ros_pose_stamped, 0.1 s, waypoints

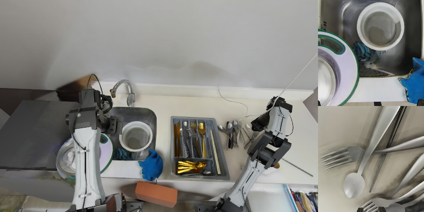R 426 -503 86, 13 -5 -99, -51 85 -11, 16. L 274 277 293, 43 -1 -90, 0 -100 1, 92. Camera -69 72 877, 63 0 -78, 3 -100 3
right_pose: {position: {x: 0.4259, y: -0.5032, z: 0.0864}, orientation: {x: -0.267, y: 0.961, z: -0.042, w: 0.054}}
right_gripper: {position: 0.0157}
left_pose: {position: {x: 0.2738, y: 0.2766, z: 0.2932}, orientation: {x: 0.975, y: 0.000, z: 0.220, w: 0.005}}
left_gripper: {position: 0.0922}

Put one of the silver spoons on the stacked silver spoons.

right_pose: {position: {x: 0.4212, y: -0.5113, z: 0.0676}, orientation: {x: -0.247, y: 0.967, z: -0.037, w: 0.044}}
right_gripper: {position: 0.0149}
left_pose: {position: {x: 0.2739, y: 0.2767, z: 0.2935}, orientation: {x: 0.975, y: 0.000, z: 0.221, w: 0.005}}
